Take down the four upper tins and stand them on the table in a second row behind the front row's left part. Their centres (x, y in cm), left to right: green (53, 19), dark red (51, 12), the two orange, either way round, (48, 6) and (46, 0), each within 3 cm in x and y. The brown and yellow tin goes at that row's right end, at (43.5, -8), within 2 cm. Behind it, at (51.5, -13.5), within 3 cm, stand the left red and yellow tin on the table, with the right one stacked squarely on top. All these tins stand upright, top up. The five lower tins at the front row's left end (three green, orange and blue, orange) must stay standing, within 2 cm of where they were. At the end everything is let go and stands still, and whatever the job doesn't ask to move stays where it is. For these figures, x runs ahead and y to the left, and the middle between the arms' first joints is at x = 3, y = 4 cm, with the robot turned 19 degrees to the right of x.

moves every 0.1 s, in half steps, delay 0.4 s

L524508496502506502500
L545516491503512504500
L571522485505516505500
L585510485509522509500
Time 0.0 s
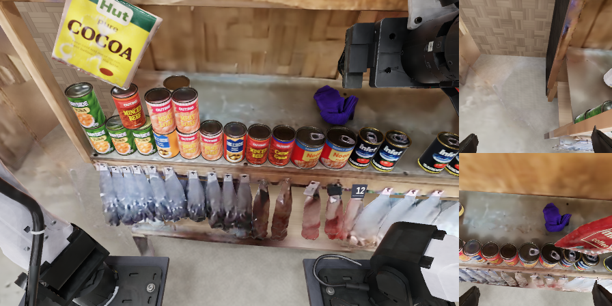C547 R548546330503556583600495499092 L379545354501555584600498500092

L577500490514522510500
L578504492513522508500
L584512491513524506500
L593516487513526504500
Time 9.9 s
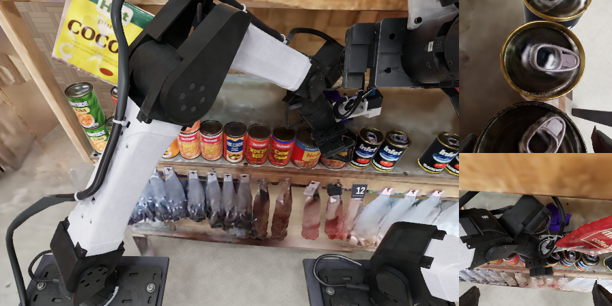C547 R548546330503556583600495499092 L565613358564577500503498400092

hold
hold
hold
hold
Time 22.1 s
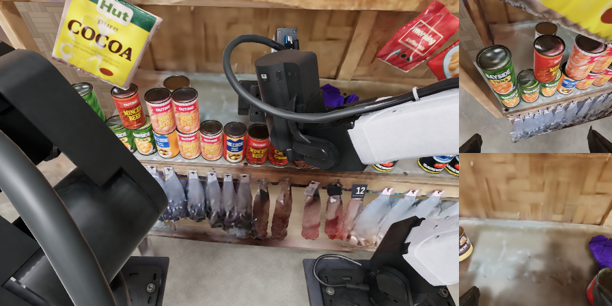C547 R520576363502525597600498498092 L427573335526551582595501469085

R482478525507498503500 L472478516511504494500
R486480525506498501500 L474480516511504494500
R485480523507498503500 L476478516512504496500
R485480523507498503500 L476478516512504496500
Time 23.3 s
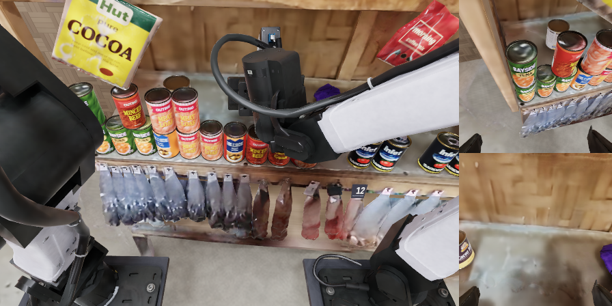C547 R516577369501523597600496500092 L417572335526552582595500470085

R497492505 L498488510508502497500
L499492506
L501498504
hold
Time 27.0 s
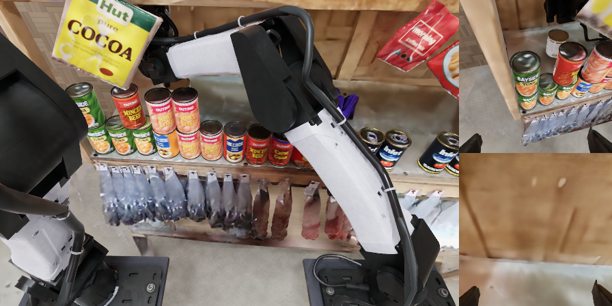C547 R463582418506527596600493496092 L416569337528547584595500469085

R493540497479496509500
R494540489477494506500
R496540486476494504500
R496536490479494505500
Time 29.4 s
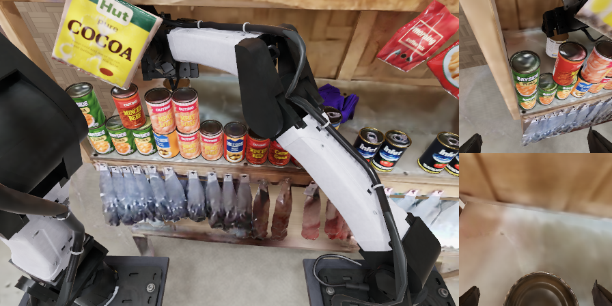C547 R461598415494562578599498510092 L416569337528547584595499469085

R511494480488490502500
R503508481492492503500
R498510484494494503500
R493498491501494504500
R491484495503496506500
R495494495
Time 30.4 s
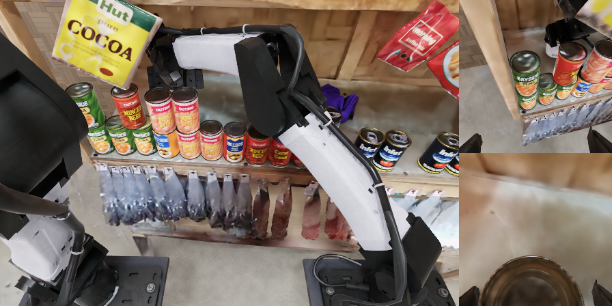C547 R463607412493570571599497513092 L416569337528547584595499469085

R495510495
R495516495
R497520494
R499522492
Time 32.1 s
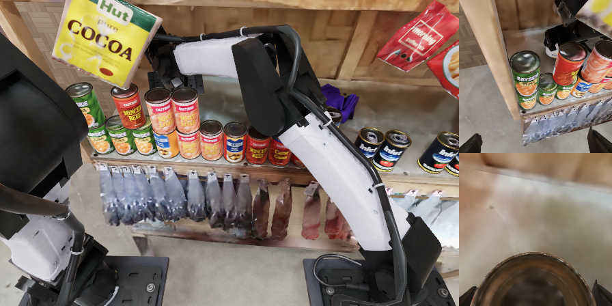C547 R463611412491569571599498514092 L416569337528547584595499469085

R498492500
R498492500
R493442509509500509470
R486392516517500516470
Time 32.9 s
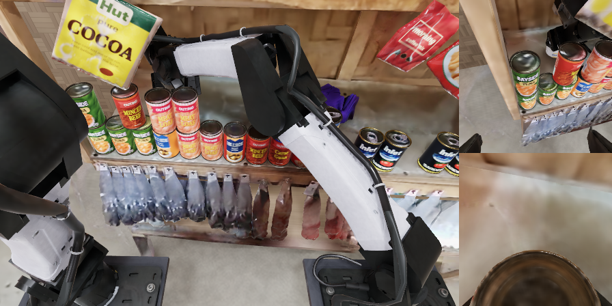C547 R463611412491570571599498515076 L416569337528547584595499469085

R489346522525504520490
R493358517523504519490
R481378519525504514490
R469394521526504512490
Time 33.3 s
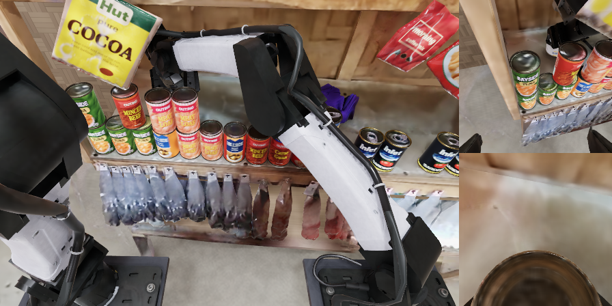C547 R462609412491570570599498515074 L416569337528547584595499469085

R464376528538506512490
R464380528546508509490
R478372516548510509490
R493352507550512510490
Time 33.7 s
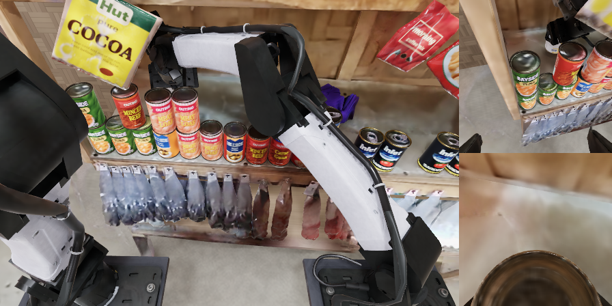C547 R461604413489568572599500515074 L416569337528547584595499469085

R510368496543512505490
R521372491539512504490
R524374486537510504490
R525382480533510505490
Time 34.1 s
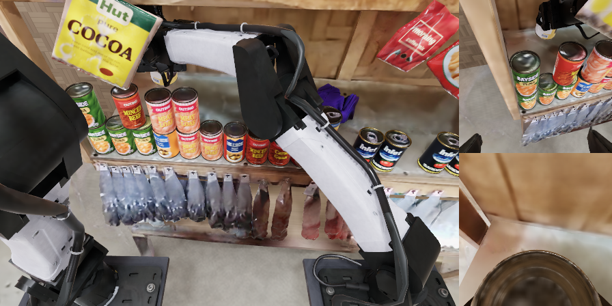C547 R454591417484551585599504516074 L416569337528547584595499469085

R528392473529508506490
R532398469527506506490
R546402469523504506490
R558404471521504505490
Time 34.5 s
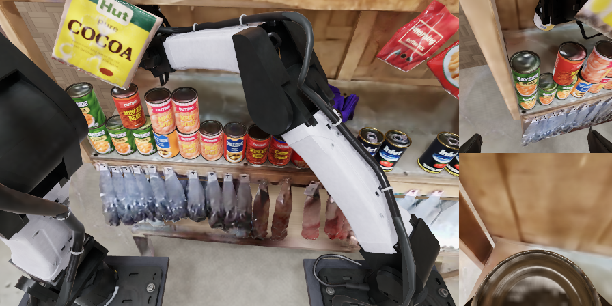C547 R454583417486536592599503514074 L416569337528547584595499469085

R570410469519502505490
R574416466517498505490
R584434471509494505490
R589448476503490504490
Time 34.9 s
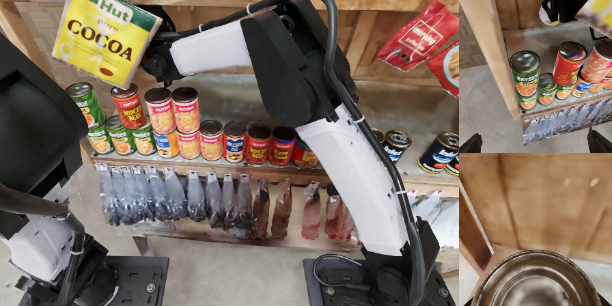C547 R458578412485528595599502515074 L416569337528547584595499469085

R586464480499488504490
R580474479495486505490
R560476481495486505490
R555482477491488505490
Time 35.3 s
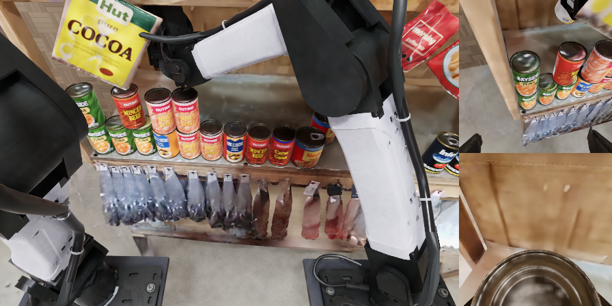C547 R469575406484526595599499517074 L416569337528547584595499469085

R556488473486490504490
R564496470484492502490
R548484482491496505490
R550484484491498505490
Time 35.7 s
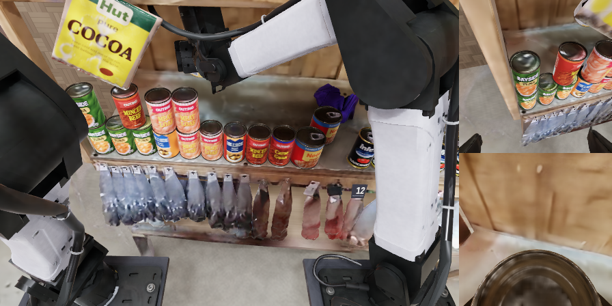C547 R483578403481534592598499521074 L416569337528547584595499469085

R553490479489500506490
R567502475485504504490
R550492484491504505490
R553492488491508507490
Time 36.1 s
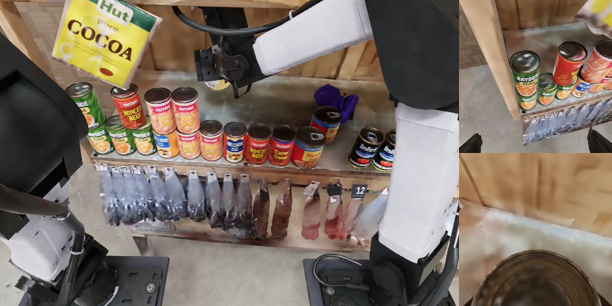C547 R493584399480546586597497524074 L416569337528547584595499469085

R559494487491510507490
R574500484489516506490
R558492493495514507490
R558490497497518509490
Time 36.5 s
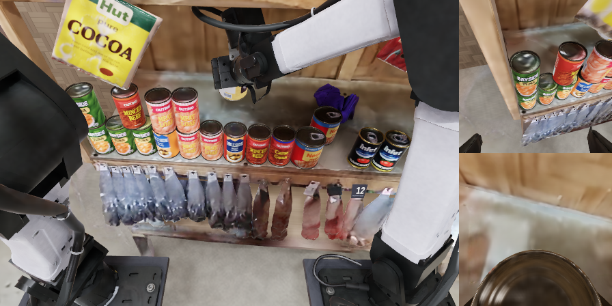C547 R502589395483556581597497522074 L416569337528547584595499469085

R566488498497524509490
R574490496497528509490
R585488503501536508490
R590484508507542507490
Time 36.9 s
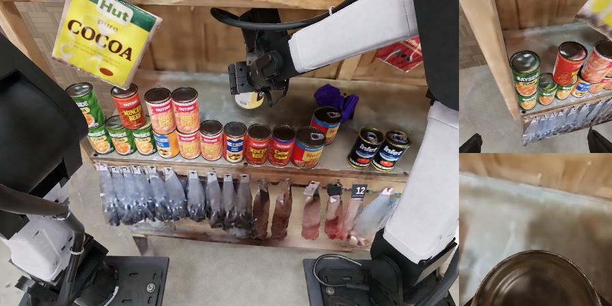C547 R512593393489563577599497517074 L416569337528547584595499469085

R572480507507536505490
R566498510507536503490
R561516513504536501490
R550518510502530500490
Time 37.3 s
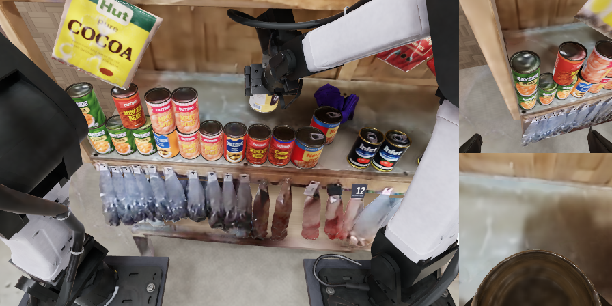C547 R522596392495567574600500506074 L416569337528547584595499469085

R544536509500526498490
R533548507498522498490
R529552504496520499490
R526538500498516498490
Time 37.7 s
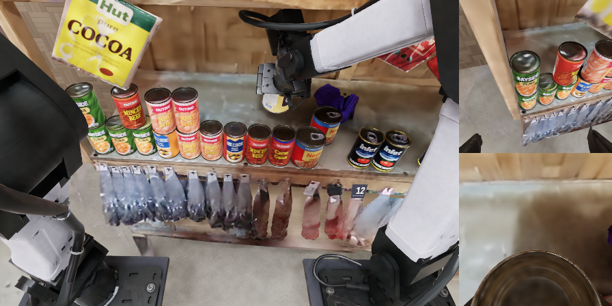C547 R531597393507567574599501490074 L416569337528547584595499469085

R524530500499514496490
R521526503501512496490
R518528501499510496490
R520532497499510496490
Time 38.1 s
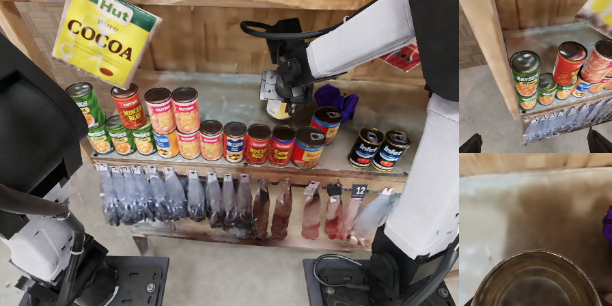C547 R534602394512568572599500483074 L416569337528547584595499469085

R518530497499510496490
R518526497499508496490
R518526497499508496490
R516522500499508496490
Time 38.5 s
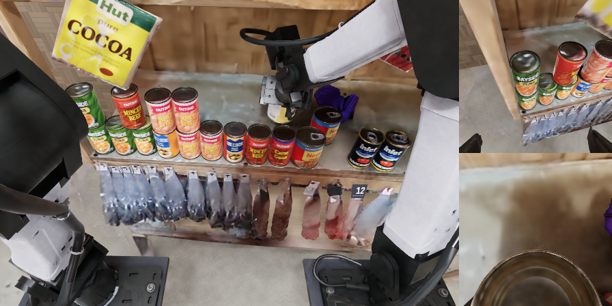C547 R535606394514569571598499482074 L416569337528547584595499469085

R516518500499508496490
R516514500502508498490
R516510501502508498490
R516510501502508498490
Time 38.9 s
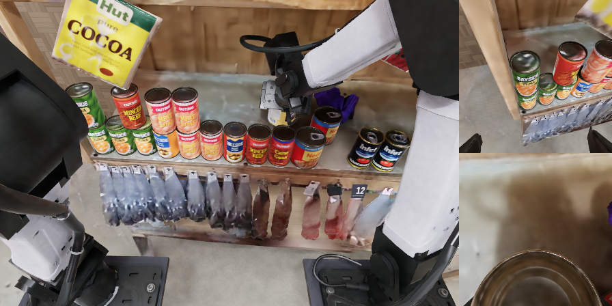C547 R535609393514570570598499481074 L416569337528547584595499469085

R516508501502508498490
R516508501502508498490
R514508500500508498490
R512506500500506498490
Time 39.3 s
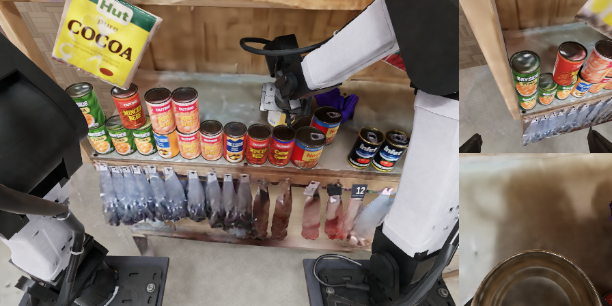C547 R535610393514570570598499481074 L416569337528547584595499469085

R506502499
hold
hold
hold
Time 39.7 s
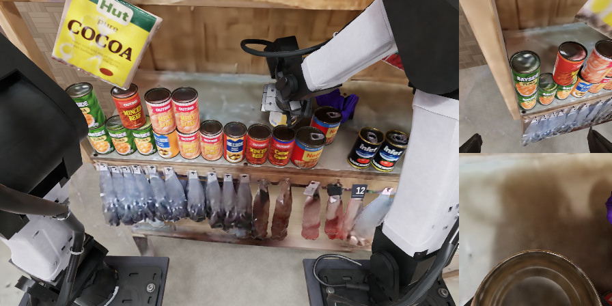C547 R537611393516570570598498479074 L416570337528547584595499469085

hold
R491480507504498501517
R486460514511498504517
R483438509511498504512
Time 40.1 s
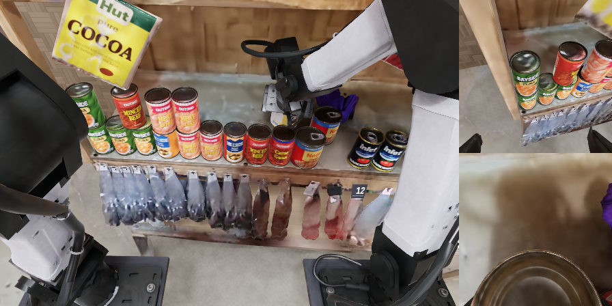C547 R537612393518570570597498478074 L416570337528547584595499469085

R480422501509496505500
R480408491507494505500
R475408486507490505500
R469428468502480502500
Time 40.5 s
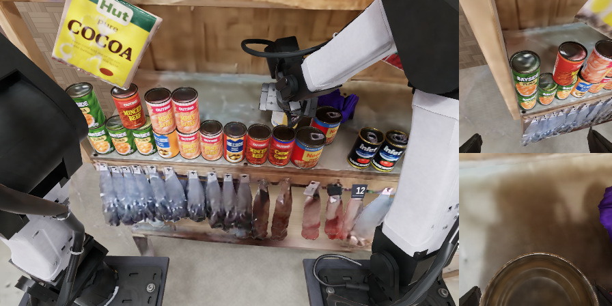C547 R538610394519568571597498476090 L416570337528547584595499469085

R465448455500472500500
R451466447502460498500
R442486440499450496500
R432502444499442496500
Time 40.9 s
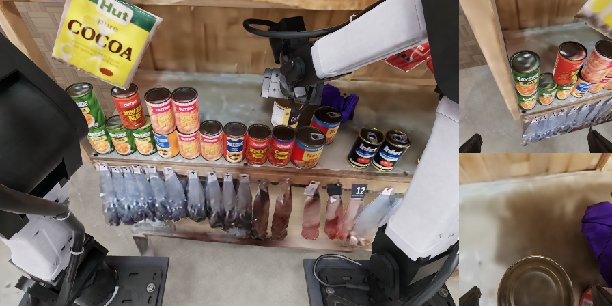C547 R538598392518565573597499476090 L416570337528547584595499469085

R427504449499438496500
R425508449499436496500
R422508452499434496500
R422510452502434498500
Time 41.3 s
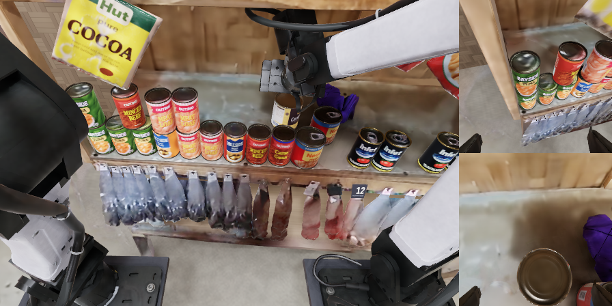C547 R534590387509560579599500489090 L416570337528547584595499469085

R419508450502432498500
R423510449502432500500
R428506453502434500500
R427506451502434502500
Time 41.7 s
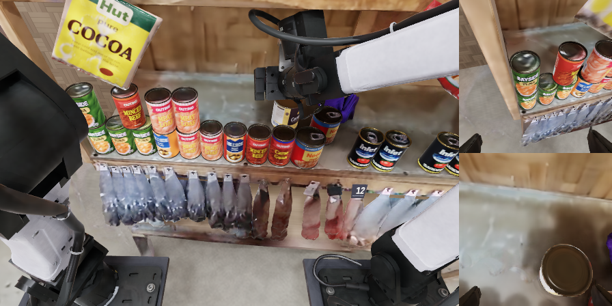C547 R526588382490556582599499513090 L416570337528547584595499469085

R425502449502432502500
R422498456503432504500
R421494464505432505500
R423494463505434507500
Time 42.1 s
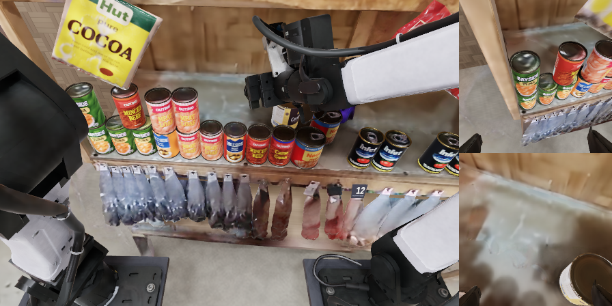C547 R518587379469553579593497537090 L416570337528547584595499469085

R425496461505434507500
R427490459505432507500
R427482461505432509500
R429478462506432511500
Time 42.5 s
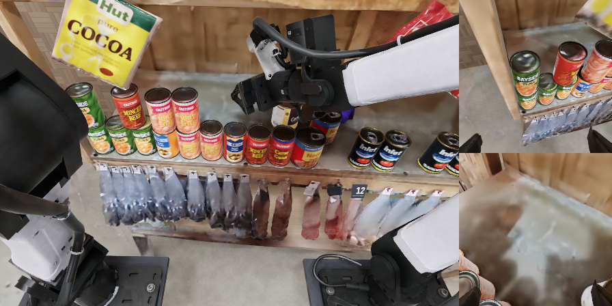C547 R510586375449549571580497560090 L416570337528547584595499469085

R433480460504434512500
R450488463501446508500
R453492461499450508500
R458494462497454509500
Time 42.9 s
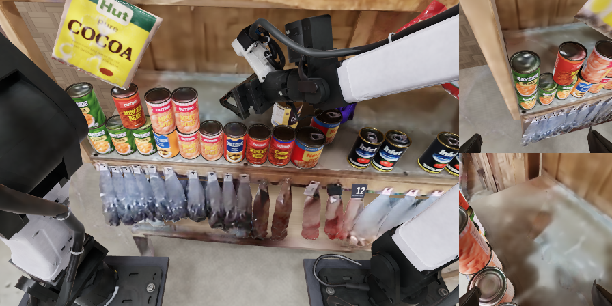C547 R501585372431545557562497578090 L416570337528547584595499469085

R460496464497454507500
R467494469497462507500
R469494470497466507500
R469494470497468507500
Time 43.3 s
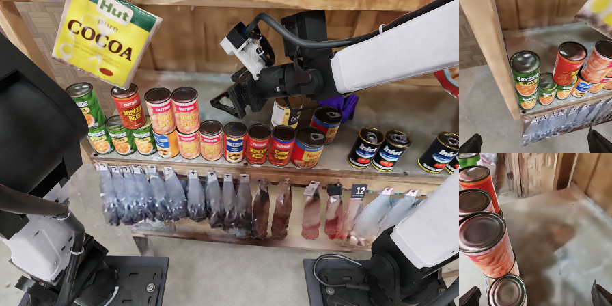C547 R495583370420542542545496589090 L416570337528547584595499469085

R469498470495468507500
R469498470495468507500
R471498470495470507500
R476496473495474507500
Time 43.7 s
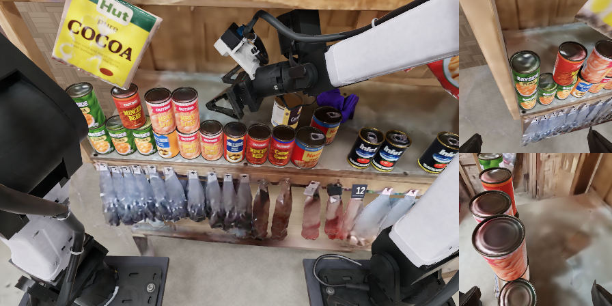C547 R492583368415541533535497594090 L416570337528547584595499469085

R480496477497478505500
R482496478495482505500
R484496478495484505500
R484498478495484505500
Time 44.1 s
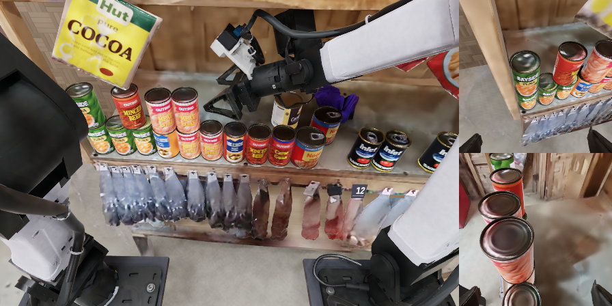C547 R490583367412541526527498596090 L416570337528547584595499469085

R484498478495484505500
R485498482497486505500
R487496484497490505500
R492496489498492502500
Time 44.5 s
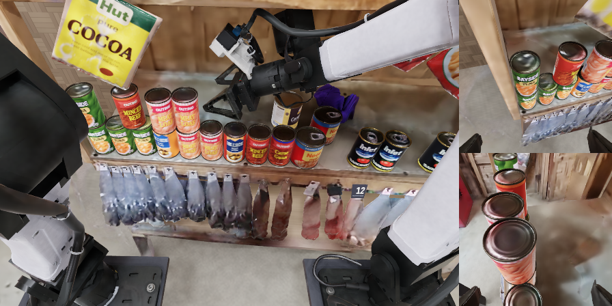C547 R489583367412541524525498597090 L416570337528547584595499469085

R497498494
hold
hold
hold
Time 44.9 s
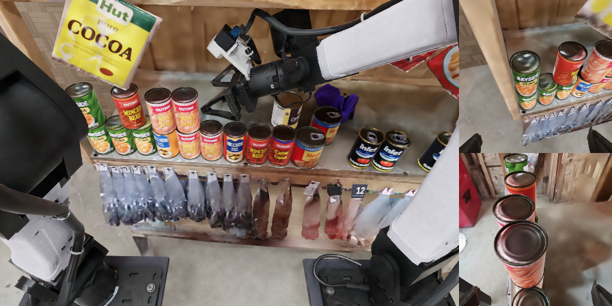C547 R488583365410540518520500598090 L416570337528547584595499469085

hold
R484502499500494500485
R467500495500486500485
R454504493500486500492
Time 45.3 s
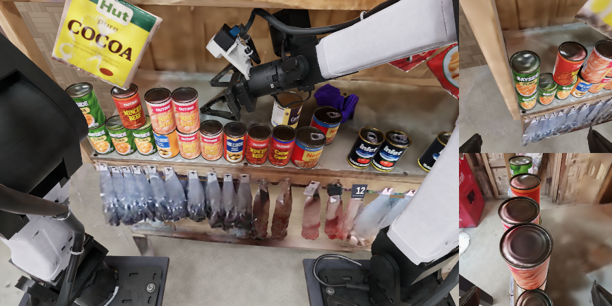C547 R487582364409539516518500598090 L416570337528547584595499469085

R456504493502490502500
R463506494500494502500
R471504498
R476504504
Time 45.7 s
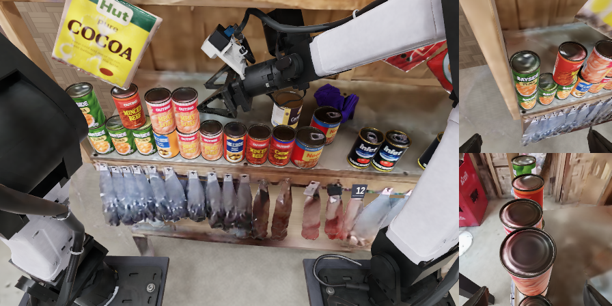C547 R484583364409540513514501599076 L416570337528547584595499469085

R481502507
R483504509
R485506510
R483506511500506498500
